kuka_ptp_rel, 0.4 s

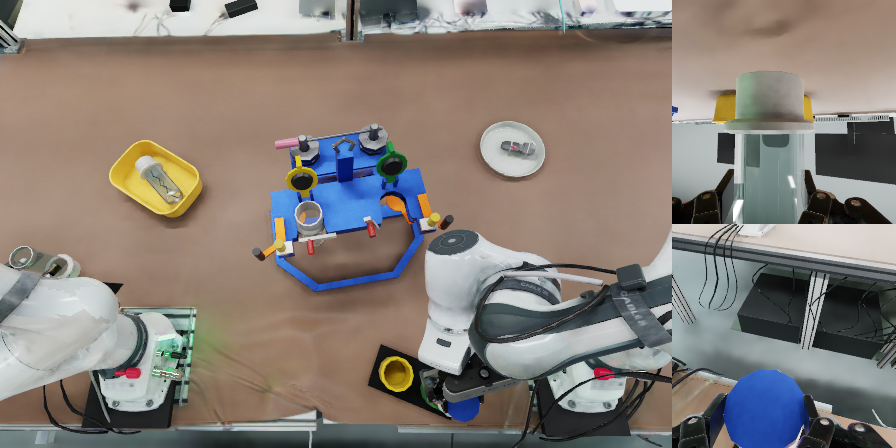R joints 133 -22 -51 -154 29 120 -127, -109 -183 201, -69 -17 -71, -25 97 0, 62. L joints -144 -37 -122 -149 -65 70 3, 183 739 127, 85 -49 -21, 50 87 0, 53. Camera -14 30 934, 33 2 -94, 0 -100 -2

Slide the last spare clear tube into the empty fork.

R: GRIP(22.6)
L: PTP_REL {A1 -0.60, A2 -0.50, A3 0.51, A4 0.01, A5 -0.22, A6 -0.47, A7 0.21}
L: GRIP(12.8)
